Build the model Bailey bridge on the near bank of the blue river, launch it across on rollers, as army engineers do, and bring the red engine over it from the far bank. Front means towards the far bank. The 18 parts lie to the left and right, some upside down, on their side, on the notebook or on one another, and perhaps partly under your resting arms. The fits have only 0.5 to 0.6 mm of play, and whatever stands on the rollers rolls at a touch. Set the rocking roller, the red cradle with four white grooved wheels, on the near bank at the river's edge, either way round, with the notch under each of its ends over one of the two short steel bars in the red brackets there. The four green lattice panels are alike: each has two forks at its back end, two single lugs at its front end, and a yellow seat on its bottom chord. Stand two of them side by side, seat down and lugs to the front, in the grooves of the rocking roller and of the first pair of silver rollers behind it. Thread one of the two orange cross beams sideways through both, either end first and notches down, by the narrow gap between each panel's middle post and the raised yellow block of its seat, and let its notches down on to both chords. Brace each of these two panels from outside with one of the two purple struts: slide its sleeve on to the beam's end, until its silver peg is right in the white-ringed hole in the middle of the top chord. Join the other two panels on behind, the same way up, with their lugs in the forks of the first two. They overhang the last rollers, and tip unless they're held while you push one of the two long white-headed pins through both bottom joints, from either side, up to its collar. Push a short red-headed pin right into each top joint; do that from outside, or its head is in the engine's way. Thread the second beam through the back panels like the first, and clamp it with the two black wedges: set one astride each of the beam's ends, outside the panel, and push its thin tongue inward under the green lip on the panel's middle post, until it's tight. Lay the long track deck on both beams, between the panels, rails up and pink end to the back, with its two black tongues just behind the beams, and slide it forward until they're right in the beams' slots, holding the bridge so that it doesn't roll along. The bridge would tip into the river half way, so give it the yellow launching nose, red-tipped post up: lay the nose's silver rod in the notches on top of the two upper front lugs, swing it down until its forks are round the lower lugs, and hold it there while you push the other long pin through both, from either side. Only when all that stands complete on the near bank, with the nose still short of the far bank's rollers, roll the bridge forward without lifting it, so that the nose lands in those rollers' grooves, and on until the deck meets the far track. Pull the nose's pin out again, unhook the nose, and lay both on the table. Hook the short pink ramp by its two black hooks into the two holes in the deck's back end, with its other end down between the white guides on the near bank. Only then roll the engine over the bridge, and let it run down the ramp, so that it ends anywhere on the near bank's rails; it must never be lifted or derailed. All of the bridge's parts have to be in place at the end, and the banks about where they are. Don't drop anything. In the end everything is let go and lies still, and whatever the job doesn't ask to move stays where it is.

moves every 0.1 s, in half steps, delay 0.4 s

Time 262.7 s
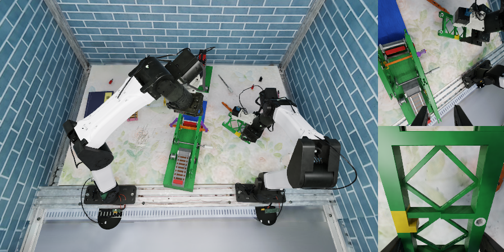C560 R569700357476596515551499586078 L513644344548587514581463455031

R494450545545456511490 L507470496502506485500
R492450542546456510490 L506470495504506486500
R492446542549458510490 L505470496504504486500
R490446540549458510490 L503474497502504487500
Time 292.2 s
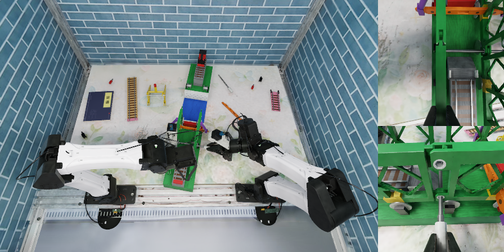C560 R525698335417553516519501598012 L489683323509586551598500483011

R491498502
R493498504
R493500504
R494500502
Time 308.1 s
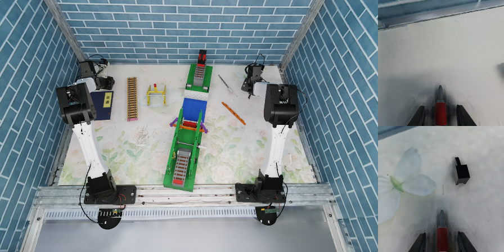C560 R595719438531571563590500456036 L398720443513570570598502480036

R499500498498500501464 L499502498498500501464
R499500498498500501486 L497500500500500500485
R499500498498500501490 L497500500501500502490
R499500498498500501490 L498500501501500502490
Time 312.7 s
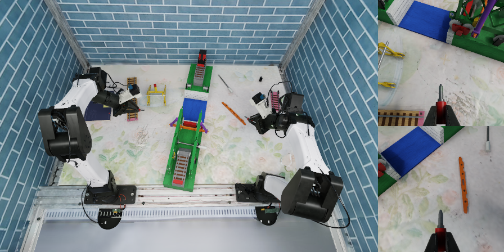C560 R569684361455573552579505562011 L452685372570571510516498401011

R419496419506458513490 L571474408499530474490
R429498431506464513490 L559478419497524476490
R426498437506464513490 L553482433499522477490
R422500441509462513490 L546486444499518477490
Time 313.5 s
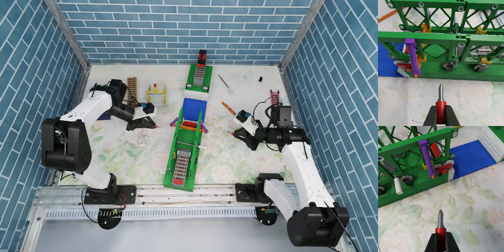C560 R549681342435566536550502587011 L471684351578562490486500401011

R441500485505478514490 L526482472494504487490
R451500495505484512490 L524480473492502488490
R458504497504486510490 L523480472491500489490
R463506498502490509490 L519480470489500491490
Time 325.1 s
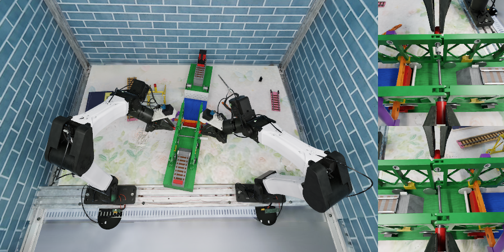C560 R518683346420559514518501598011 L489684350581557485482500402011

R497498503 L506498510
L506498510
L506498510
L506498510
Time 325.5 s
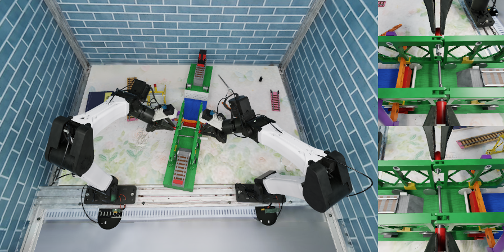C560 R518683346420559514518501598011 L490684350581557486482500402011

L506498510
L505498509
L505498509
L505498509
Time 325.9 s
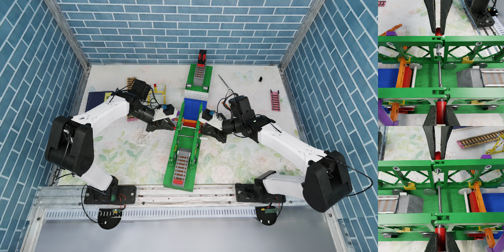C560 R518683347421559514518501598011 L490684350581557486483500402011

L505498509
L504498507
L504498507
L504498507
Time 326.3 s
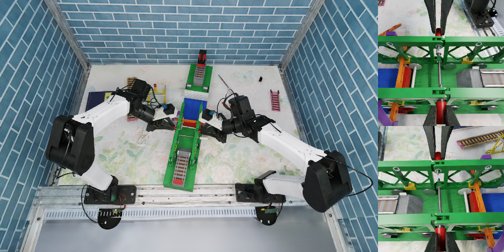C560 R518683347421559514518501598011 L490684350581557485483498402011

L504498507
L504498507
L504498507
L504498507
R501500502 L501498507
R506502500500498500490 L498498507
R507500502 L497498508
R507498502502500499490 L496498511
R507498502 L496498511
R506498500 L496498511
R505498503 L495498510
R505498503 L495498510506500498490
R505498503503500500520 L495498510506500498520
R504500502503500500520 L495498510506500498520
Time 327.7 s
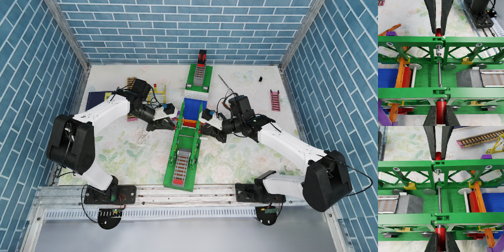C560 R518683347421560514518501598011 L490684350581557484482498402011

R503498500501498502516 L497498508504500499516
L491502492
R503500497 L490504485490498504500
R500500494 L491504484490498504500
R500500494 L492504485491500502500
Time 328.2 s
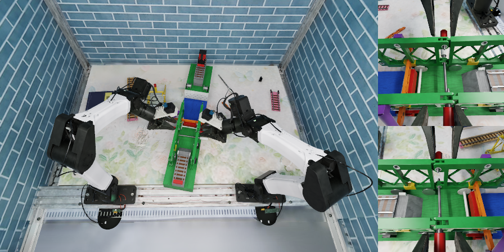C560 R518683347421560514518500598030 L491683353582556487482504402030

R500500494 L494502487493500504500
R500500494 L496502490
R500502494 L499500493
R502502493 L496498493
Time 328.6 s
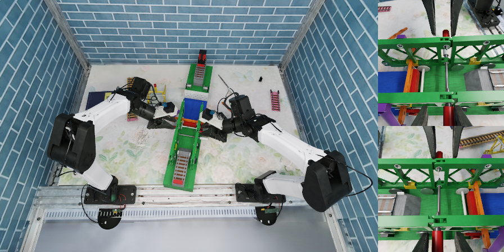C560 R518683347421559515518499598030 L491683353582556487482504402030

R503504492496500498500 L493494492497502500500
R512500489 L482486492
R518496487495498497500 L471478491496502501500
R532484485 L457460506502500499500
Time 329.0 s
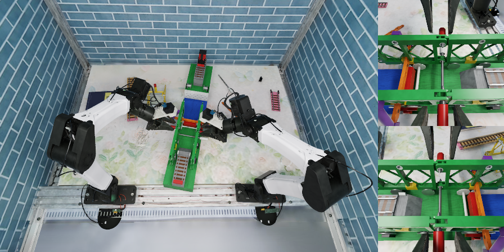C560 R518682347420559514517500599030 L490684352581557485482501402030

R541472483497498497500 L451446517507500496500
R552464489496504493507 L464456510507502496500
R557464495494508490507 L482474497505504496500
R559482512486516481500 L497490487500506497500
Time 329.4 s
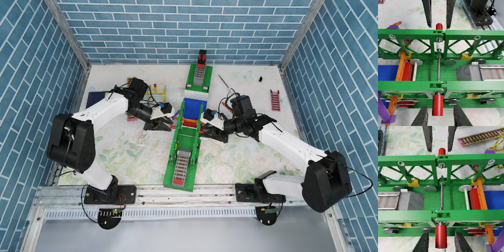C560 R520683346421560512517502598030 L487683352580558484482498402030

R558500524480522475500 L504492489
R554522540475526469500 L503492492
R557540553474528464500 L503492495
R547538541479522470500 L503494497
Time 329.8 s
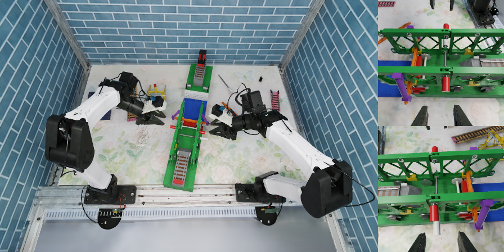C560 R528677348423562516522502598036 L481678355581558488484501401030

R547538544481522469500 L503494500
R546538550481524469500 L503494500
R543532550483522472500 L503496500
R547540554482524470500
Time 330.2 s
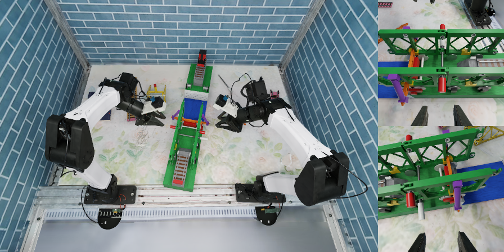C560 R535678356433572518534509594036 L481678354581557486483501401030

R549542556481526469500
R545538551482524470500
R547544554481526469500
R550546554480528467500
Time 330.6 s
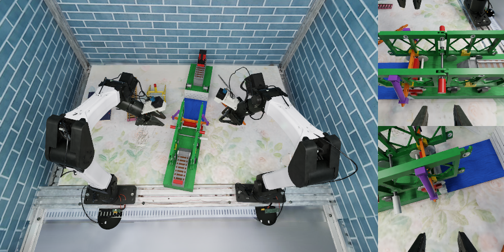C560 R540682364443580517543511590036 L481677354581557486482501402030

R546542553482526470500
R549546553480526467500
R550550552478526466500
R546546547480524467500
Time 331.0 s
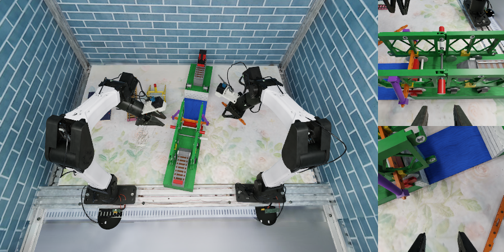C560 R545687374455588516552512584036 L481677353581556486482501402030

R549552547480526467500
R548550543478526466500
R546546540481524469500
R540546531481520469500
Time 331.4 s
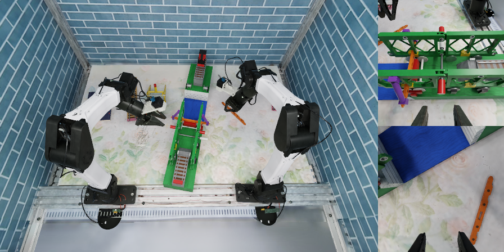C560 R550693384467594513562510578036 L481677353581556486482501402030

R534542518482518470500
R530538513485516473500
R525532507486514478500
R523530502487512479500
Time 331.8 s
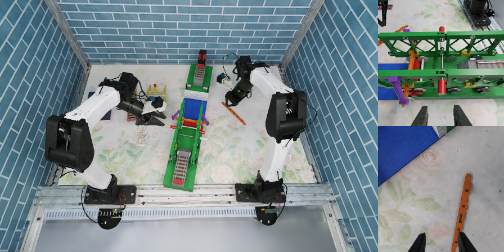C560 R554700394480597510570507571036 L481677354581556486482502402030

R520526501489510481500
R517528498489510481500
R517528498487510482500
R514524495488508484500
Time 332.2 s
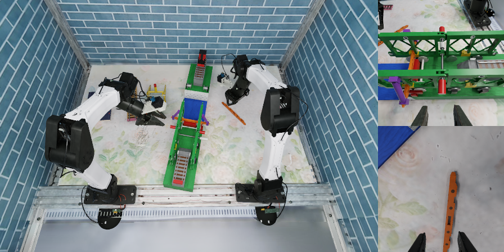C560 R557704399488599507574504567036 L481677354581556486482502402030

R510524494490508485500
R509524492491506487500
R508520491491504487500
R505518490492504488500
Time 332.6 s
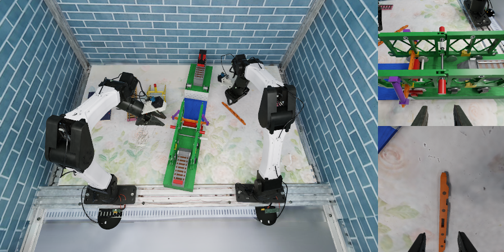C560 R559706401493600505577502564036 L481677354581556486482502402030

R505514488494502490500
R504514486492502491500
R502512487492502491500
R502512487492502491500
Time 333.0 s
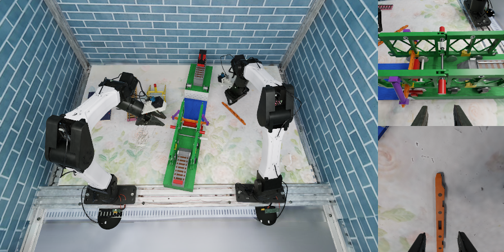C560 R560708402495600504578501562036 L481677354581556486482502402030

R504512489493502492500
R503508492495502494500
R505504496
R503502497
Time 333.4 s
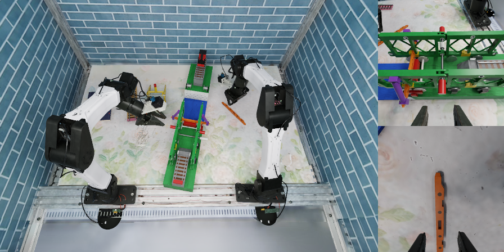C560 R560708401497600503579501562036 L481677354581556486482502402030

hold
hold
hold
R497506505504500502500
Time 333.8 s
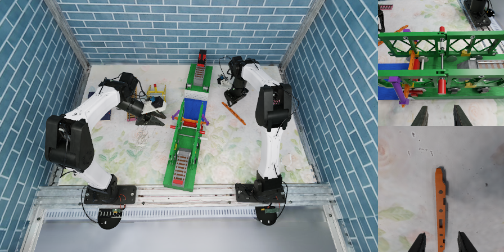C560 R560709400500600500579500561036 L481677354581556486482502402030

R495512510
R495526510
R494538505
R496538501
R497540497
R499536498
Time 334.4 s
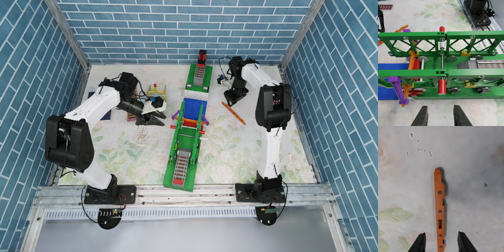C560 R560710401500600501579499561036 L481677354581556486482502402030

R502534499
R502532499
R502532499
R500528497
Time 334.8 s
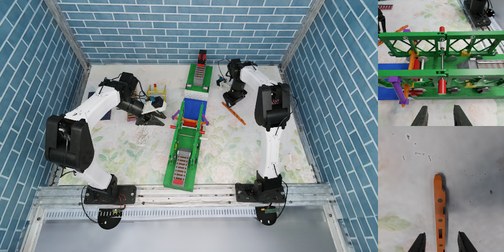C560 R560714401500600501579499561036 L481677354581556486482502402030

R500526497
R500524497
R502522496498500501500
R502522493
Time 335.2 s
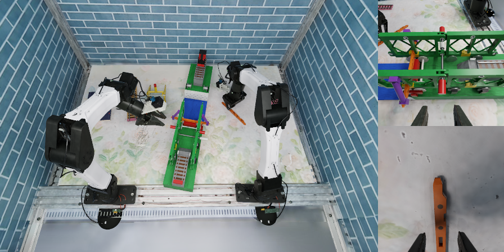C560 R560717401500600502579499561036 L481677354581556486482502402030

R502520493
R502518493
R500514494
R500514494
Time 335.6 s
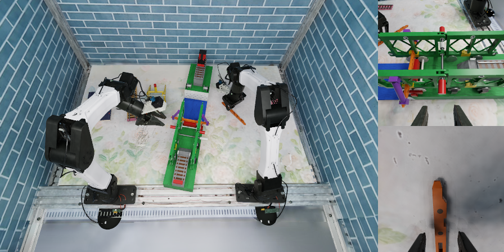C560 R560718401500600502579499561036 L481677354581556486482502402030

R500510494
R500506497
hold
hold
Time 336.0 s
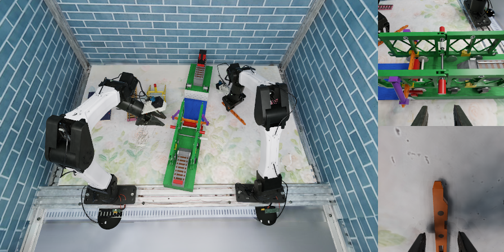C560 R560719400500600501579499561036 L481677354581556486482502402030

hold
hold
hold
hold
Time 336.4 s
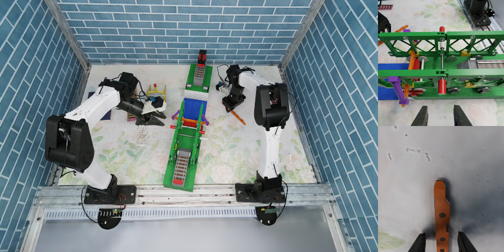C560 R560721400500600501579499561036 L481677354581556486482502402030

R500498500499498498464
R500500500499498498464
R500500500499500498485
R501498502499500498488
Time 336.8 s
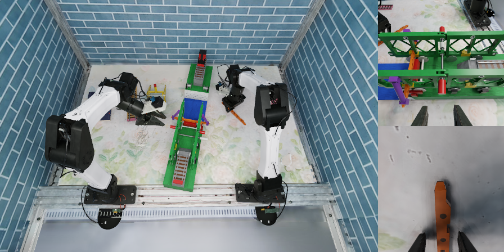C560 R560721400499600501579500561036 L481677354581556486482502402030

R501498502500500500488
R501498502500500500488
hold
hold
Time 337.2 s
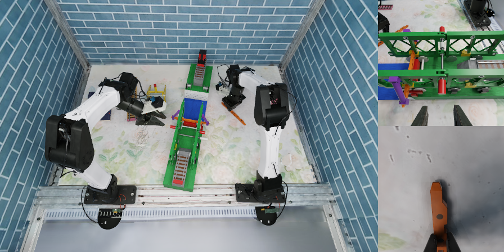C560 R560721400499600501579500561012 L481677354581556486482502402030

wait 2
R502488496497500500490 L492494499497498500500
R501478492494500500490 L483490496493496498500
R503458492 L462474499490490495500
R506442492499500498490 L444460503488484492500
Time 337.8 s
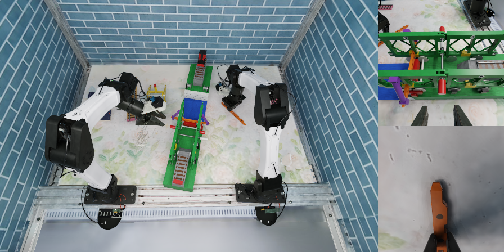C560 R560721400500600501579500561012 L481677354581556486482502402030

R513426491503502497490 L424444511488476486500
R519408491509504498490 L416434510487472482500
R522388492517508495490 L420438509486472481500
R526368496524510495490 L430442508487474479500
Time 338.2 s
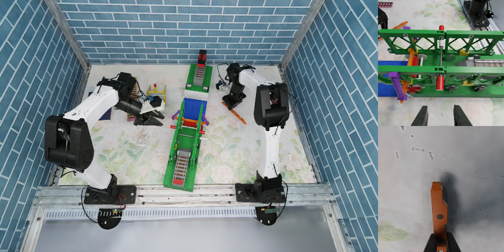C560 R560718400500600499579501561012 L478676354582556487486498401030

R526372499526512493490 L449452505489480481500
R520378496527514495490 L457460508491480481500
R513384491527516495490 L464468513493480482500
R509384486530518495490 L463474519493478482500
